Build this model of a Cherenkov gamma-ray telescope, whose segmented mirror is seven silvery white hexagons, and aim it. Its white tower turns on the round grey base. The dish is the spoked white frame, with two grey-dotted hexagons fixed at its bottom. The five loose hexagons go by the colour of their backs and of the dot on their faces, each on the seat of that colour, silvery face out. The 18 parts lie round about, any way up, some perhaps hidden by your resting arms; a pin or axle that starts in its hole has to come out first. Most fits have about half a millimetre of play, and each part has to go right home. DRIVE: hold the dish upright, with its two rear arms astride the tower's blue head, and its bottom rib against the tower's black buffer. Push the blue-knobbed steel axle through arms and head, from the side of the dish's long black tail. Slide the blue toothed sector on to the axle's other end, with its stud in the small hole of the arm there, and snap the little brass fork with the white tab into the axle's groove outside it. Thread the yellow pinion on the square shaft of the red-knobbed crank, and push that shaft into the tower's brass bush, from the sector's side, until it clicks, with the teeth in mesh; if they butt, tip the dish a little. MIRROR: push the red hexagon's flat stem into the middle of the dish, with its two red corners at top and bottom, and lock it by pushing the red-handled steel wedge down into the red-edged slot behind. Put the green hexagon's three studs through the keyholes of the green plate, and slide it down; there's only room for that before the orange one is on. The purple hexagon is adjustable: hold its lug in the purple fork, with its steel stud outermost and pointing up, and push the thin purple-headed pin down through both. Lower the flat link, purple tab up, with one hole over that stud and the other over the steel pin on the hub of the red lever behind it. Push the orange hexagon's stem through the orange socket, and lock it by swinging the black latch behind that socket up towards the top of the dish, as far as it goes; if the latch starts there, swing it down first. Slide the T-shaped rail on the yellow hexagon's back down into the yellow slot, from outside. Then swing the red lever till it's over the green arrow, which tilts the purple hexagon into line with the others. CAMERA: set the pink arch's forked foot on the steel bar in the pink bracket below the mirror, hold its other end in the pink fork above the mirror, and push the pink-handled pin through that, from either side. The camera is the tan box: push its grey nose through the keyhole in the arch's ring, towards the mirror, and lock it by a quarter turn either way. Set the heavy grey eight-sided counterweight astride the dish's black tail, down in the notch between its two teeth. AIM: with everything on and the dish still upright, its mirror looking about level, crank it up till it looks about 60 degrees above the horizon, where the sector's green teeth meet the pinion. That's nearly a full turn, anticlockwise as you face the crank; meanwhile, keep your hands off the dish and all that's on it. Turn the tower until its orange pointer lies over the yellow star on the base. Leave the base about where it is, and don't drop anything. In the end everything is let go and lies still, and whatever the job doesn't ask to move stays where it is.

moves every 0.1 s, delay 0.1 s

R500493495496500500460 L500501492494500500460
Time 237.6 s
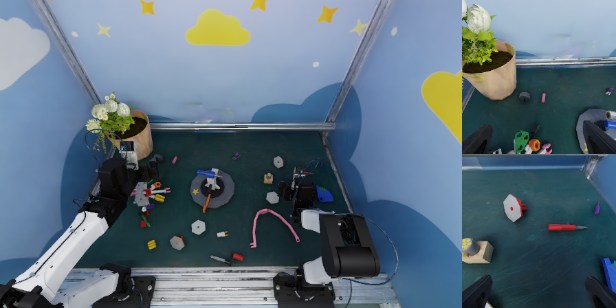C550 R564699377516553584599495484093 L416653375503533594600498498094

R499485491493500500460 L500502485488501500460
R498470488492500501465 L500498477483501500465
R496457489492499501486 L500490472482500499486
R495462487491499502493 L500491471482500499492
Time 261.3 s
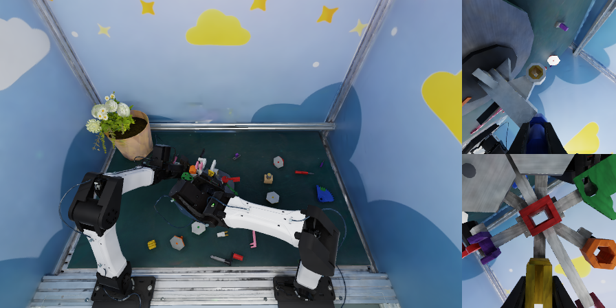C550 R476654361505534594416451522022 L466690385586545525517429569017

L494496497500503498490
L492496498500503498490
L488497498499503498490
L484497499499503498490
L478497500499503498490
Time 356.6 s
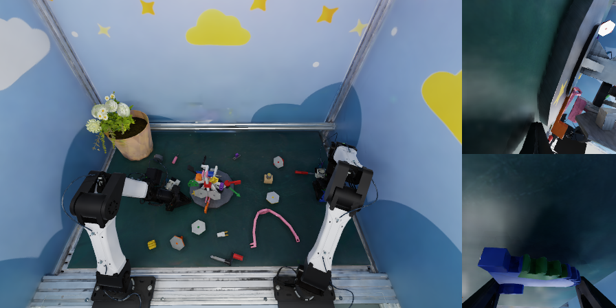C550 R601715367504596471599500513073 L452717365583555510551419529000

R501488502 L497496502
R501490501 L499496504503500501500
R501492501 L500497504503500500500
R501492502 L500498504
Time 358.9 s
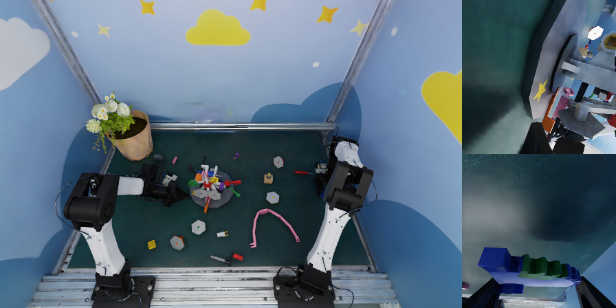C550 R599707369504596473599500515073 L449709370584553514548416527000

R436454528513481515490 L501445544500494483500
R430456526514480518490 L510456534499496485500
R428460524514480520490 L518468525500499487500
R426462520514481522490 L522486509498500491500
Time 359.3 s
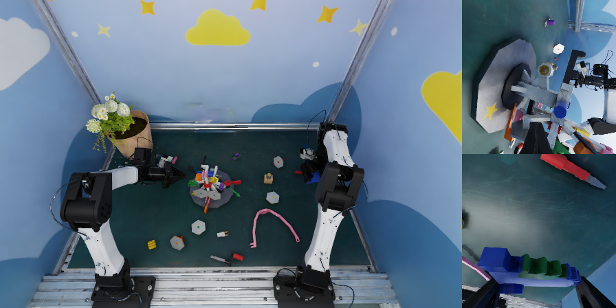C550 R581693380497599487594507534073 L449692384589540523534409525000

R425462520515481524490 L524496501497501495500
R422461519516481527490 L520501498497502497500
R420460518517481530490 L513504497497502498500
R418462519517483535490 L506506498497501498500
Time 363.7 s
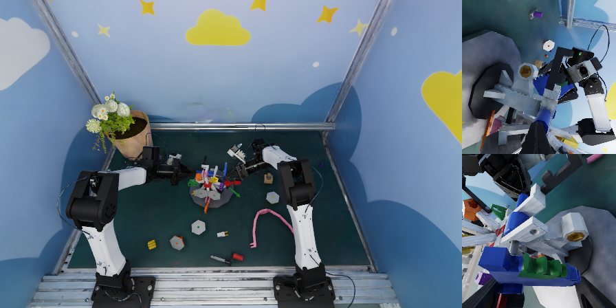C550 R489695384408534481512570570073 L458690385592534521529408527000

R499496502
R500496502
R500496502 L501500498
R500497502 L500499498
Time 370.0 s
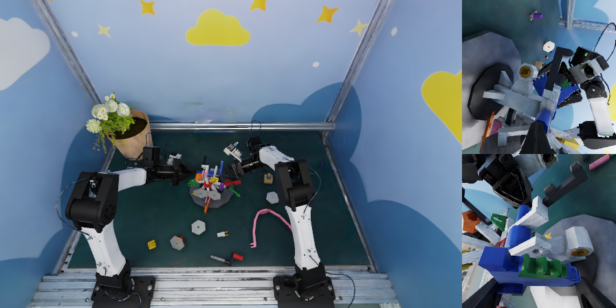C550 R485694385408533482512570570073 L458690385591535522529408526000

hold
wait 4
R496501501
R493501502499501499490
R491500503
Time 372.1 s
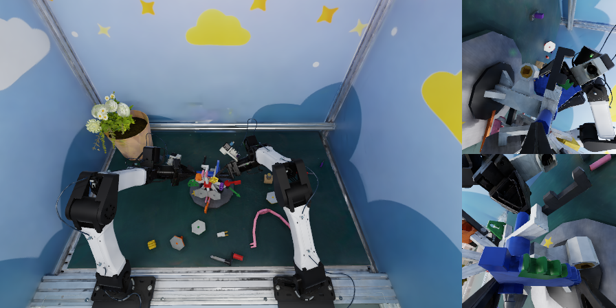C550 R481694385408534482513571569073 L458690385591536522529408527000

R497501501
R497501501
R497501501
R497501501
R497501501
R497501501
R497501501
R499500501 L498500500
R500500500499500500490 L497500500
R500500500499500500514 L494500500
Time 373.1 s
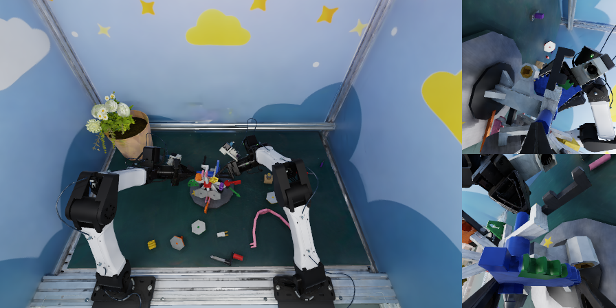C550 R481694385408535482514571569073 L458690385591536522529408527000

R499500500499500500509 L490500500
R499500500500500501508 L483498498
R504502502 L479496495500501501500
R509502501 L474491493507501503530
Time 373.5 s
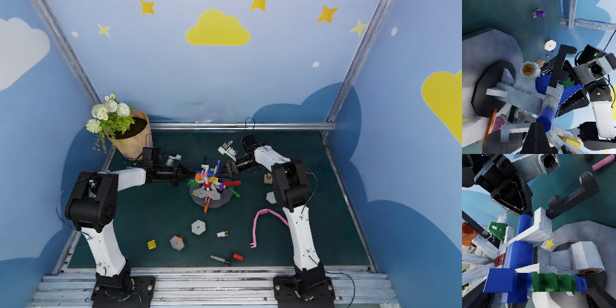C550 R480693385408535481513571569082 L457690384591536520530409527000

R512501500498501500500 L472485491514502505530
R520498500497500500500 L470478485525503509520
R528495500497500499500 L469475478534505513500
R534490503 L468477472540506518500
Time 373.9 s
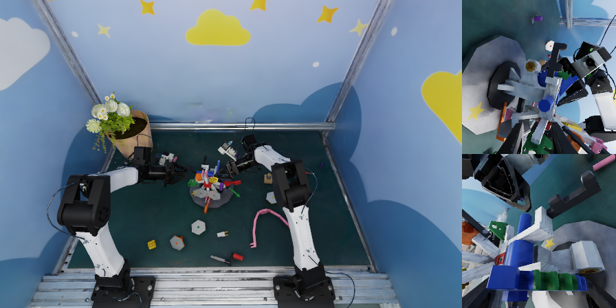C550 R480692385409536481513570570082 L450687382590537524534407515030

R538487504497501499500 L466481472543506522500
R539474505501501498500 L466484472544506525500
R540463503504501497500 L466487473543506526500
R531449494510498493500 L468489472542506528500
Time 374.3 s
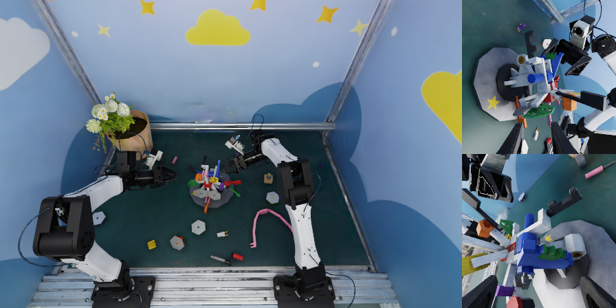C550 R489685389409537483513567573082 L441679373586539534548416474030

R523439485516496489500 L469491472541507530500
R508433468520492485460 L469492472539507531500
R498428456524490483460 L469492473538506531500
R488435444526487480475 L472496474533505530500
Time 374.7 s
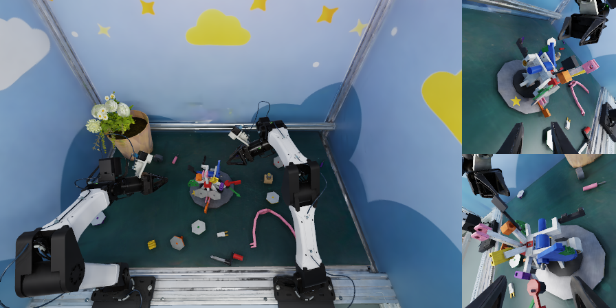C550 R492669386413547486515553584053 L433673364578542546562449441030

R485448439525487478495 L475499476529504528500
R486465437525488476500 L479503481522503524500
R489477438525489474500 L481507485517502520500
R492492438526490471500 L485512488511501515500
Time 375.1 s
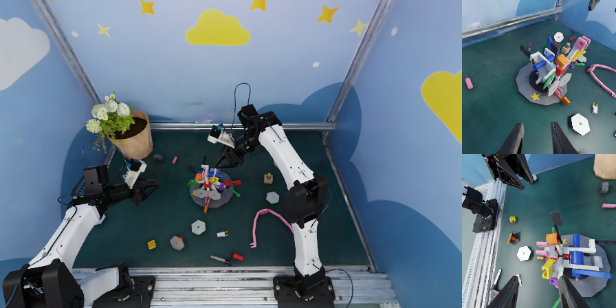C550 R479649363428568488503521598039 L427669358571543556566488426030

R494504440527491469500 L487515490507499512500
R496526446525493468500 L490514493504498508500
R497540455525494468500 L491510496502498506500
R504559470520496468500 L492506499501497504500
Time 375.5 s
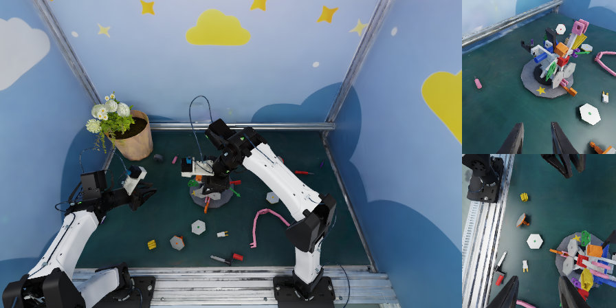C550 R471651340448585493488500599039 L425672355569545557565496424030

R507568483517498469500 L492505500501497504500
R515575495513501470500 L492505499500497503500
R520577503510503472500 L493505499500497503500
R523576508505504474500 L494504499500497502500
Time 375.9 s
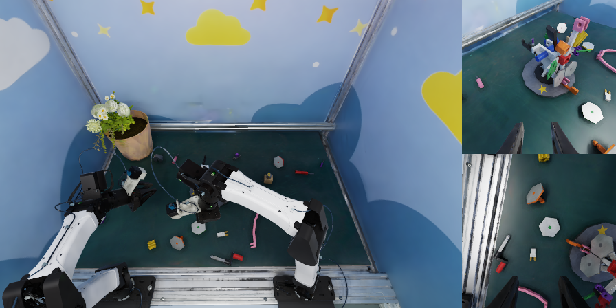C550 R471675326480598502475493597039 L424672356567546558566499425030

R525572509502504477500 L497504498
R525557510501505482500 L498502499
R524545508501504486500
R520532507501504490500
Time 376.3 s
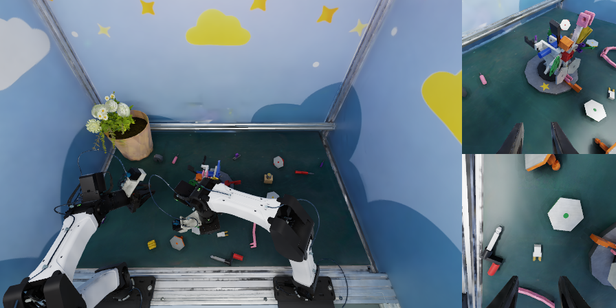C550 R475695327499600502477498597039 L423673355566547559567499426030

R518526507501503492500
R517523506500503494500
R518524505500503494500
R517518504500502494500
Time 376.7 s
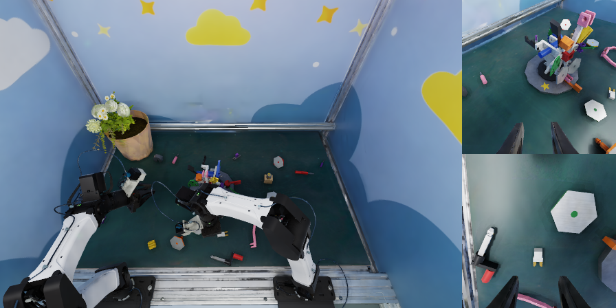C550 R477701327502600502477499597039 L423673355566547559567499426030

R515513504500502495500
R514508505500502495500
R515507504500502495500
R516507503500502494500
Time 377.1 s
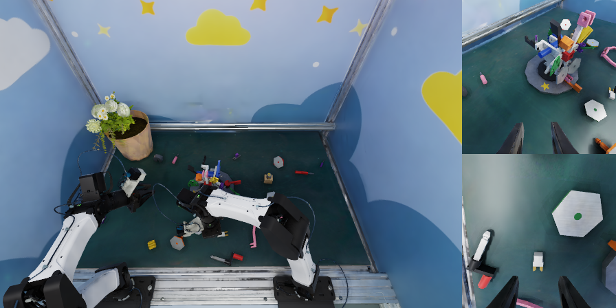C550 R476702327502600502477498597039 L423673355566547559567499426030

R516507503500502494500
R514505503499502495500
R511503503499502496500
R508502501499501497500
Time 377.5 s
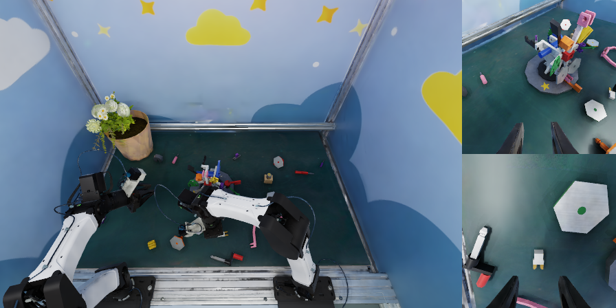C550 R479704328505600502478499598039 L423673355566547559567499426030

R505501499
R503501498
hold
hold
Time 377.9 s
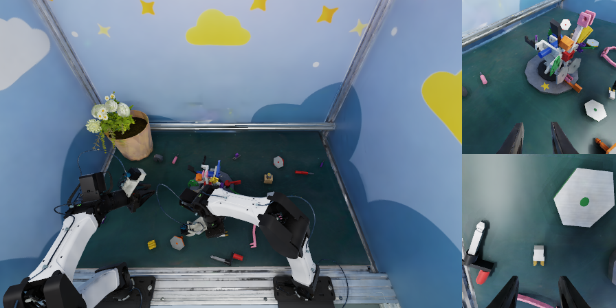C550 R480704328507600502479500598039 L423673355566547559567499426030

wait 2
R499511501500500502500
R498520503500500503500
R497521504501500504500
R493518506501500505500
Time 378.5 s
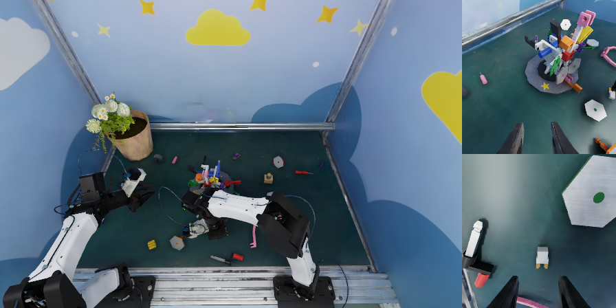C550 R483709327509600500479501598039 L423673355566547559567499426030

R491515505501500506500
R491512505501500505500
R493511503501499504500
R493509503501499504500
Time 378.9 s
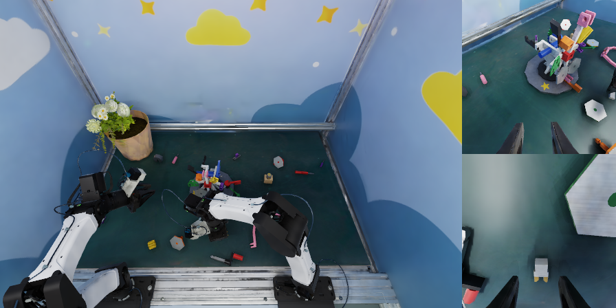C550 R482713328508600501480500598039 L423673355566547559567499426030

R494509502500499503500
R494507502500499503500
R495508502
R496507501
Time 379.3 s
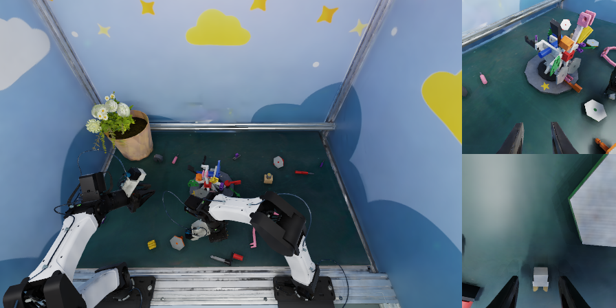C550 R482716328507600501480500598039 L423673355566547559567499426030

R496507501
R495504502
R494502502
R494500502
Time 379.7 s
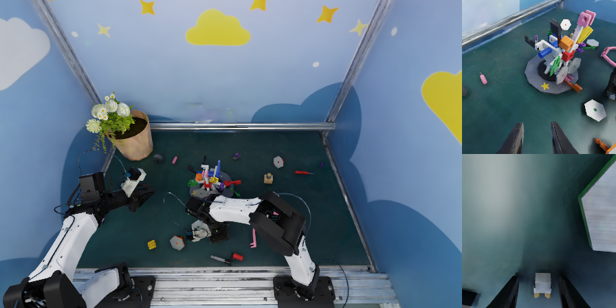C550 R483718327507600501480500598039 L423673355566547559567499426030

R495500502
R495500502
R495500502
R496500501
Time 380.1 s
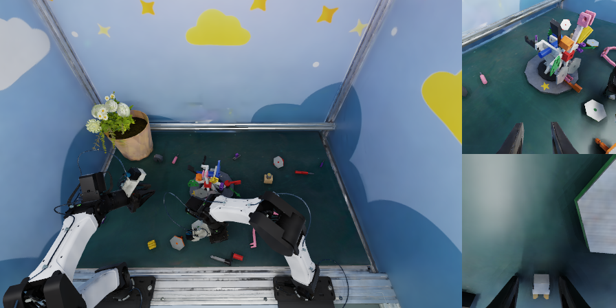C550 R483718328506600502479500598039 L423673355566547559567499426030

R497500501
hold
hold
hold
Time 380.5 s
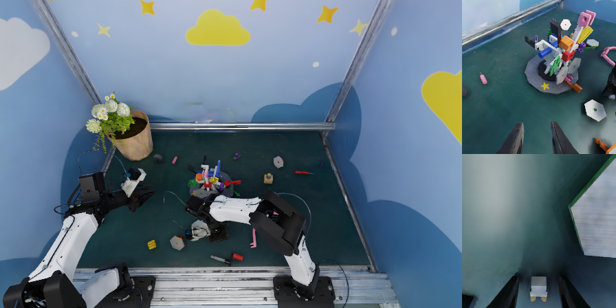C550 R482718328505600501479500598039 L423673355566547559567499426030

hold
hold
R500500500500500499461
R500500500500500499461
R500500500500500499484
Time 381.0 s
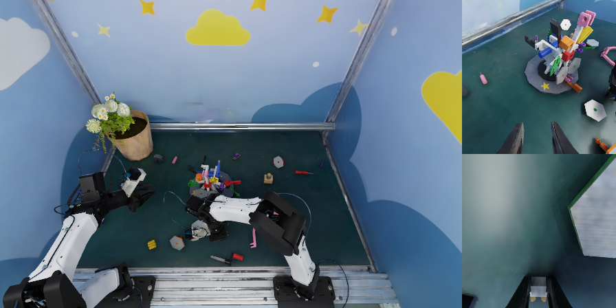C550 R482718328505600501479500598013 L423673355566547559567499426030

R500500500500500499488
R500500500500500499488
R500500500500500499488
hold
hold
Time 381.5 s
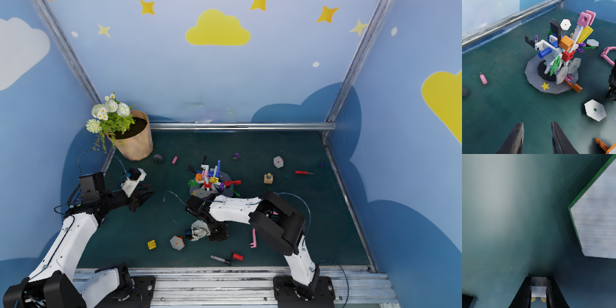C550 R482718328505600501479500598013 L423673355566547559567499426030

R501496499
R502493499500500499490
R501484500
R499475501
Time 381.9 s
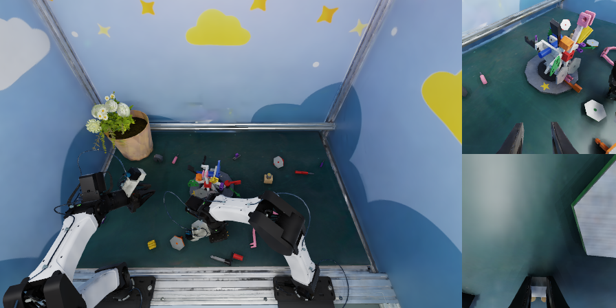C550 R482718328506600500479501598013 L423673355566547559567499426030

R497477502
R499483501
R501488500
R500489501
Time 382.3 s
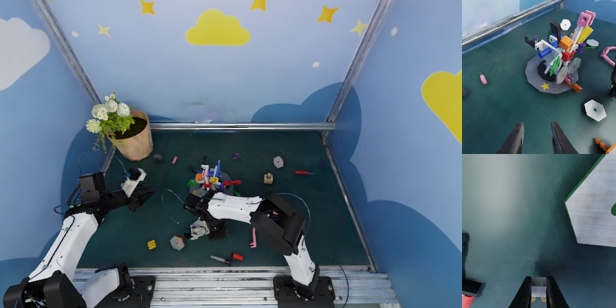C550 R482714328508600499479502598013 L423673355566547559567499426030

R498489501502501503490
R498489502502501503490
R497489502502500503490
R498491502502500503490
